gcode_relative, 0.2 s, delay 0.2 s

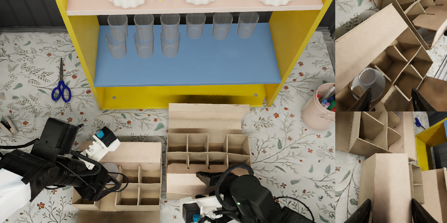R 197 -89 96, 52 61 -60, 76 -2 64, 57. L 217 130 100, 10 -58 -81, -67 -64 37, 57. Camera 2 -8 869, 46 0 -89, -1 -100 0

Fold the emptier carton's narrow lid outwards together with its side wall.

T1 G91 G1 X-2.6 Y-0.5 Z-1.3 A-0.3 B2.0 C0.5 S71.5
T2 G91 G1 X4.0 Y-0.7 Z-5.9 A-0.4 B-0.4 C0.0 S10.1
